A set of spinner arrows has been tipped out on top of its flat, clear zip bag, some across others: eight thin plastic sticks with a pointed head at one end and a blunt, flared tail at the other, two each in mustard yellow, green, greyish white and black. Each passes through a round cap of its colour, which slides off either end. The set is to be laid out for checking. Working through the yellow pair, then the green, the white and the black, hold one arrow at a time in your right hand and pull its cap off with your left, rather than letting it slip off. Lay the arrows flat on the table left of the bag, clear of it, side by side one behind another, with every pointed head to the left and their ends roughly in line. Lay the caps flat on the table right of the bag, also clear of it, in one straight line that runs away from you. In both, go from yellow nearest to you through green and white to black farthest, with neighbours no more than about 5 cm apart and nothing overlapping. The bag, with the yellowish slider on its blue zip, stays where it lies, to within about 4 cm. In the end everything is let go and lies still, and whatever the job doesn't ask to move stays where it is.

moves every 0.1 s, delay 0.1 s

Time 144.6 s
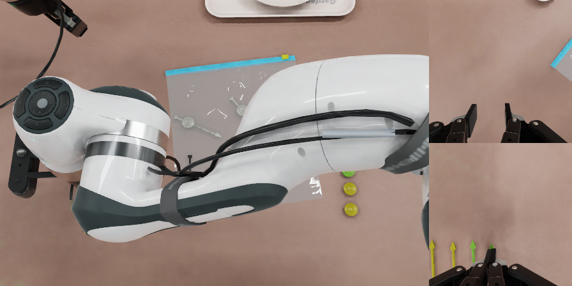C570 R442715307492600504500496600002e561614281 L432690373517597519574500433040e381554279

R500505500
hold
R501497499
R501497499
R502498499
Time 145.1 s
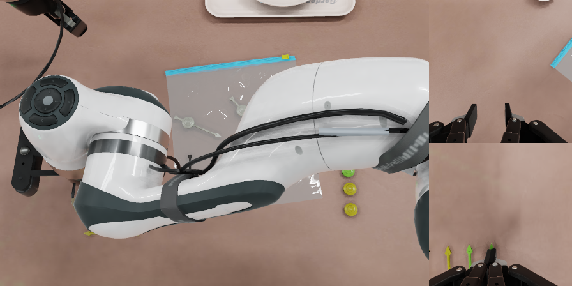C570 R442717308491600502501498600002e561617282 L432690373517597519574500433040e381554279

R502498500
R502498500
R502498500
R502498500
R502498500
R502498500
R502498500
R502499500
R503499500
R503500500
R503500500
R502500501
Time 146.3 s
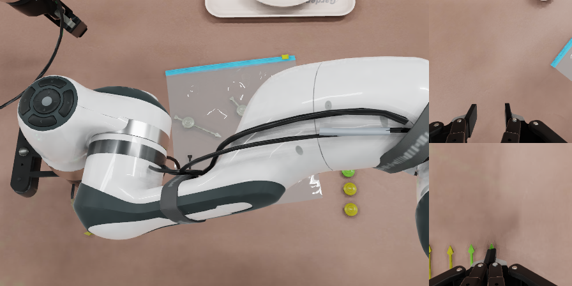C570 R442716307491600502500498600002e561616282 L432690373517597519574500433040e381554279

hold
hold
hold
hold
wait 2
R499500499500500500521
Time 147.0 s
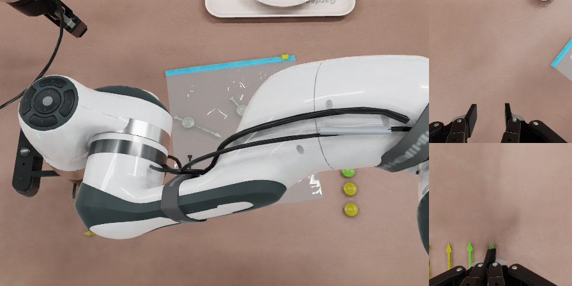C570 R442716308491600503500497600002e561616282 L432690373517597519574500433040e381554279

R499501499500500500521
R499501499500500500520
R499501499500500500509
hold
hold
